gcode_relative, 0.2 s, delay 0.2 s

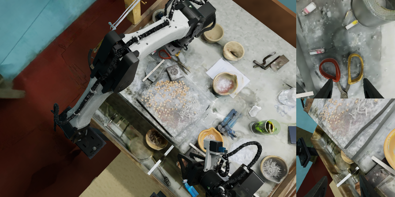R 207 -111 83, 11 74 -66, 59 -59 -56, 52. L 489 200 53, 11 22 -97, 99 -14 8, 49. Camera 145 21 740, 17 14 -97, 69 -72 2

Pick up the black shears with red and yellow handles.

T1 G91 G1 X17.0 Y17.3 Z13.1 A6.3 B4.8 C-2.0 S55.3
T2 G91 G1 X0.9 Y-0.4 Z0.5 A-0.1 B0.0 C0.0 S47.9
